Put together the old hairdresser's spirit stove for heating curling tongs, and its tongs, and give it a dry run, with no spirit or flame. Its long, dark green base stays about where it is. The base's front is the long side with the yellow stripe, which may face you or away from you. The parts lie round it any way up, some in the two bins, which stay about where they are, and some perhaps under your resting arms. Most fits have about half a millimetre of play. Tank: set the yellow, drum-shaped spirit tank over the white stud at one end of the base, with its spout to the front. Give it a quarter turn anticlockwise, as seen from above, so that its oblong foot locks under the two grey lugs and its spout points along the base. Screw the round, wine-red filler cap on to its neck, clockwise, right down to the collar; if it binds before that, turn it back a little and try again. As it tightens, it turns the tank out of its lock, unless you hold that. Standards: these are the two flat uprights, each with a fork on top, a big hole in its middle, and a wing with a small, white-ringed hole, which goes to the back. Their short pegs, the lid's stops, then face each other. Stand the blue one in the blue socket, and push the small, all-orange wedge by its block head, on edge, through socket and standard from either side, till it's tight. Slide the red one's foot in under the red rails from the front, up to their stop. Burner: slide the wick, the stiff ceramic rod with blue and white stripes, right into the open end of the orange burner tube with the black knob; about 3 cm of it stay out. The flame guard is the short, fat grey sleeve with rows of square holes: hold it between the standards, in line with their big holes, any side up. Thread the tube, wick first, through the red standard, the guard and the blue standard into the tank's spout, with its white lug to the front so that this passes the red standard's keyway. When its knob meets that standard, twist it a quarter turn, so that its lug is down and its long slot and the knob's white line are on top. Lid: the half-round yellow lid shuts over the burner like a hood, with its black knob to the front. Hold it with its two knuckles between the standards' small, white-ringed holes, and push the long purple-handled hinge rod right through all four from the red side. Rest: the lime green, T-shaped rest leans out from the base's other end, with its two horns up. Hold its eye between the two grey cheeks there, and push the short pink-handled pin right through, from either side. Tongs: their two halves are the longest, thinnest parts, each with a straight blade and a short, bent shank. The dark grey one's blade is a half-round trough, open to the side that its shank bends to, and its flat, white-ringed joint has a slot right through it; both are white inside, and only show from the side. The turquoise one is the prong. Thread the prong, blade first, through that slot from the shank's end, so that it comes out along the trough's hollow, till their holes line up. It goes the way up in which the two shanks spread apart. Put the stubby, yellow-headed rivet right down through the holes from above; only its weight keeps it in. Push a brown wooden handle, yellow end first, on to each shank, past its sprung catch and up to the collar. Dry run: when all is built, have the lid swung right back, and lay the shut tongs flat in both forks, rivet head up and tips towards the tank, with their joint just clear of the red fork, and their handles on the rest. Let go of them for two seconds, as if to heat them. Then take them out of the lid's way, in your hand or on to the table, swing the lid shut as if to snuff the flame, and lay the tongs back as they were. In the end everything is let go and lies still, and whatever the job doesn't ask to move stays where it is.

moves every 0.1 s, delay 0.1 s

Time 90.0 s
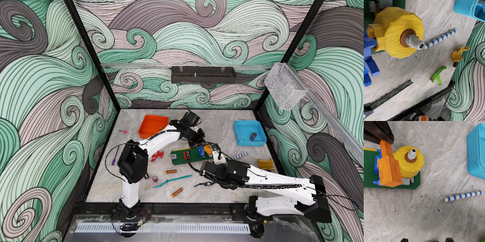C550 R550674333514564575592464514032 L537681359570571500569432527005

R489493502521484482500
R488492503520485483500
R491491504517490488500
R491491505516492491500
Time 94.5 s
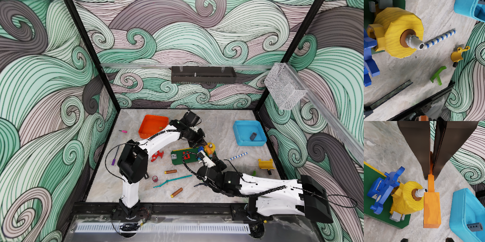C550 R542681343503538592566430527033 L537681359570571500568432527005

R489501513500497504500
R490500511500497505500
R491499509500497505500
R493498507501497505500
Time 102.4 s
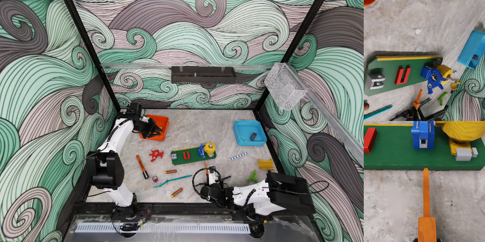C550 R540715332485550585598499518013 L473673374567571523558431543020

R496501513 L501509496496501499500
R497502510500497498490 L501509497496500500500
R498502510500497498490 L501509497496500500500
R498502509500497497490 L501509498496500500500
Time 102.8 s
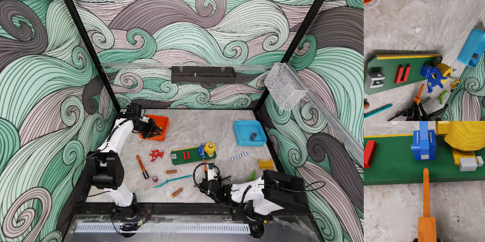C550 R539714336485549586599503516013 L474673374568570522558431542020

R499503507499497497490 L501509498496500500500
R499503507499497497490 L501508498497500500500
R499503507499498497490 L501505499
R500503505500498497490 L501502499
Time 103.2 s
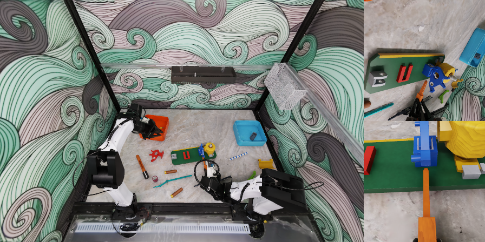C550 R538714339484549586599503516013 L474675373568571520558432544020

R500503502500498497490
R501503500500498497490
R502503499499498497490
R503504499499498497490
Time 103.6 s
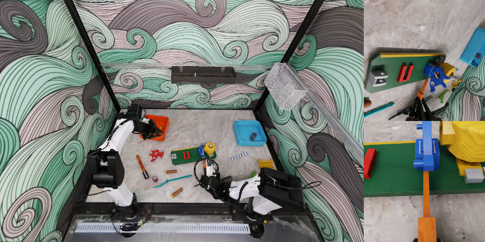C550 R537714340484549586599503517013 L474676373568571520558432545020

R503503499499498497490
R503503499499499497490
R503503499
R503502499
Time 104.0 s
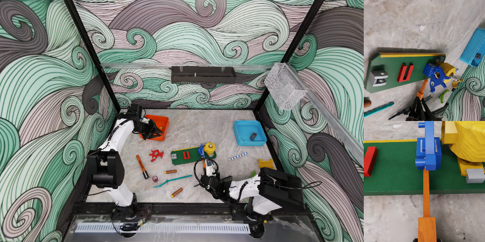C550 R537714340484550585598502518013 L474676373568571520558432545020

R503502499
R503502499
R503502499
R502501500
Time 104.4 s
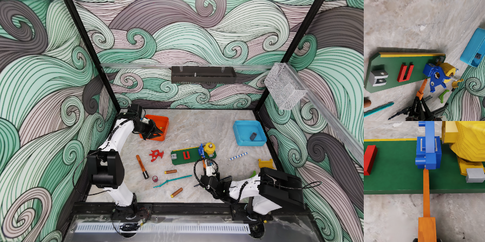C550 R537715340484550585598501518013 L474676373568571520558432545020

R502501500
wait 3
R501500502
R500500505
R500500505
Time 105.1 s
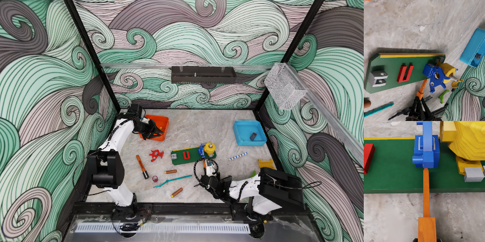C550 R538715340485551585598500518013 L474676373568571520558432545020

R498499507
R496499508
R495499507
R494499505
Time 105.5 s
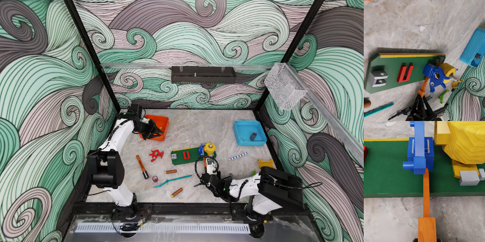C550 R539715342486551585599499517013 L474676373568571520558432545020

R494498502
R494498502
R494498502
R494498502
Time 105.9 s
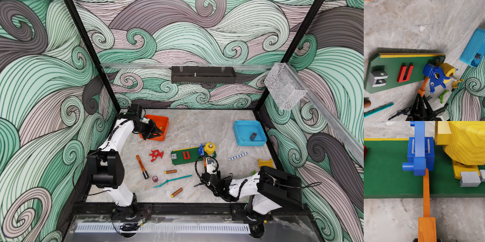C550 R539715343485551585598499518013 L474676373568571520558432545020

R495498502
R496497502
R496497502
R497498501
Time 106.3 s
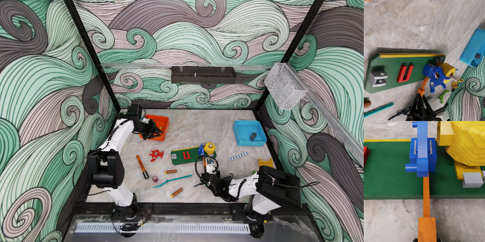C550 R538715343485551585598500518013 L474676373568571520558432545020

R498498501
hold
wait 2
R500500501499500500506
R501500502
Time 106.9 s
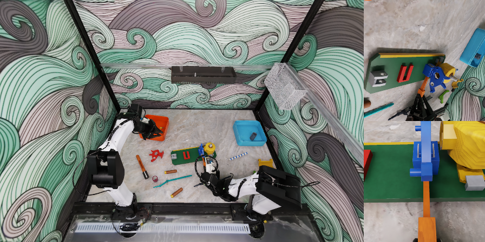C550 R538715343484550585598501518013 L474676373568571520558432545020

R500500504
R500501505
R499501507
R498501508
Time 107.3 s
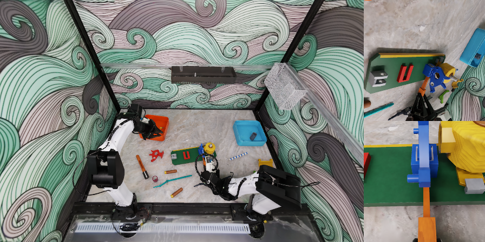C550 R538715345484551585598501517014 L474676373568571520558432545020

R498500507
R499500507
R499500508
R499500507
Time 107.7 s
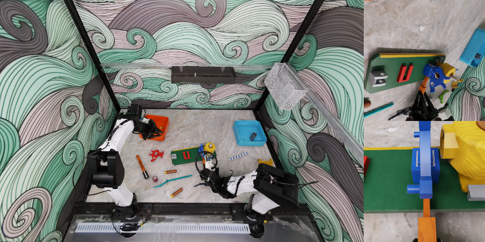C550 R537715347484552584598501518014 L474676373568571520558432545020

R498499508
R499499508
R499499508
R499500508
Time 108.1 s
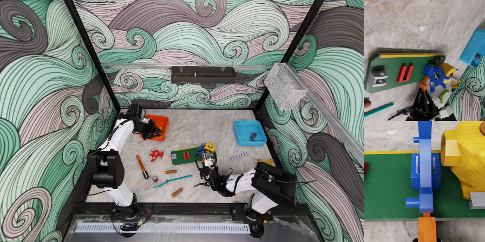C550 R537715349484552584598501518014 L474676373568571520558432545020

R498500509
R498500508
R498499508
R499499508
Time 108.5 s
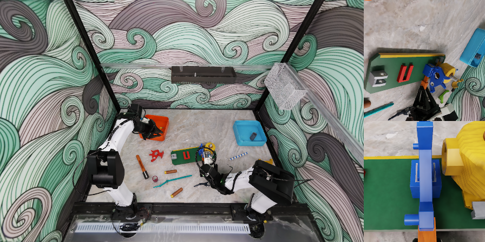C550 R536715352484552584598501518014 L474676373568571520558432545020

R499500508
R498500508
R498500508
R499500508
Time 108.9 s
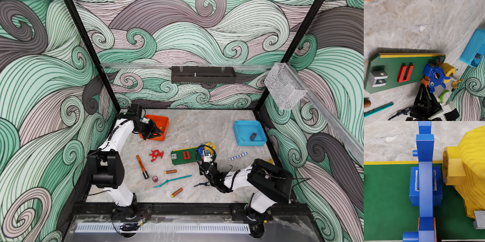C550 R536715354484552584598501518014 L474676373568571520558432545020

R499500507
R499500507
R500500500
R500500500
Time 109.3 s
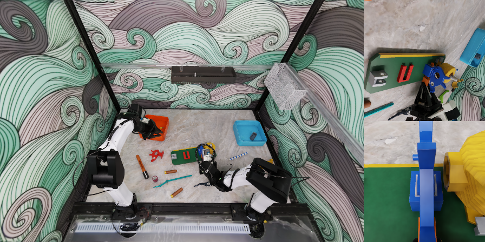C550 R536715355484552584598500518014 L474676373568571520558432545020

R501499499
hold
R499499501500500500509
R498499502
R498499503
R497499504501499501500
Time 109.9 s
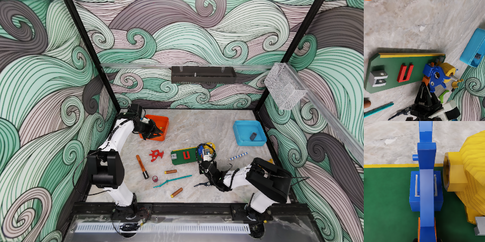C550 R536715355484552584598500518014 L474676373568571520558432545020

R498499503
R499500502501500500500
R499499502
R500499502
hold
R499499502
hold
R500499502
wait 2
R500500500
R500500498500500500500
R500500498500500500514
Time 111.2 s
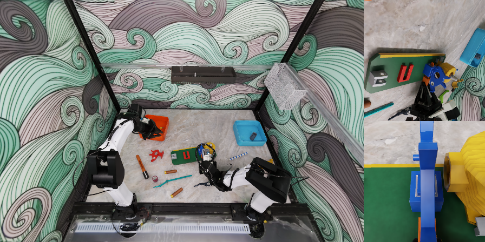C550 R536715356484551584598500518014 L474676373568571520558432545020

R500500498500500500514
R500500498500500500508
hold
hold
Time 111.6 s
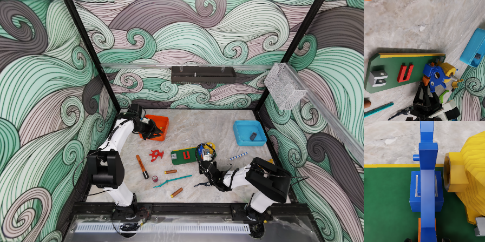C550 R536715356485551584598499518027 L474676373568571520558432545020

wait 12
R502498496 L495496502
R502496493 L490492503502500500500
R504489483 L480483505504500501500
R506484476499499499500 L470474508507500502500
R507488480 L476477506506501501500
R510481482497497496540 L472475505506502501500
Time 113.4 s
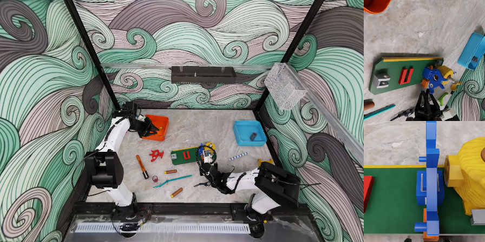C550 R535710351482550585598501520027 L467670376566571525558431542020

R513475482494494493540 L468474503506503501500
R508464486492488491523 L462468506507502501500
R499459492490482489500 L462468506507503501500
R486468498488476486500 L475478501504504500500
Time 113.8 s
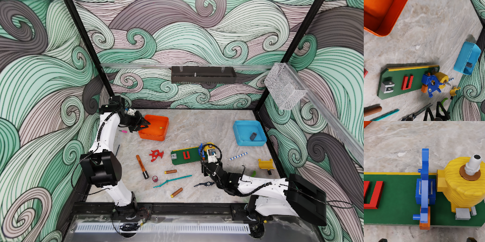C550 R538697348478550584597501524067 L455660379563570533560429536020

R482480498486473483500 L484487499502504500500
R474491496485470482500 L494496496499504499500
R468494496485469484500 L498498497499503498500
R462499498485469485500 L500500499499503498500
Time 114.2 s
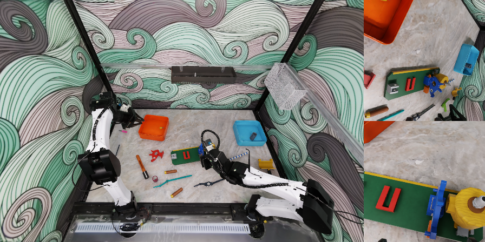C550 R533686350469560574590494543068 L450655379563570534562428532020

R459501498486469487500 L500500500499502498500
R456504499486469488500
R453505500487469489500
R452509500487470490500
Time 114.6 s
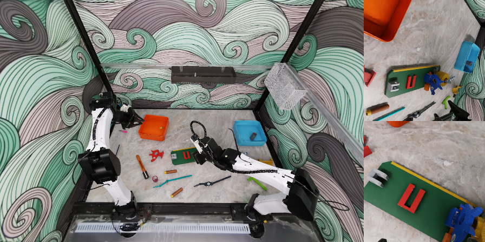C550 R520685353461572557576490565068 L450656379564570533562428532020

R453512500488472491500
R464512497490477493500
R465514497490479494500
R463516497490479494500
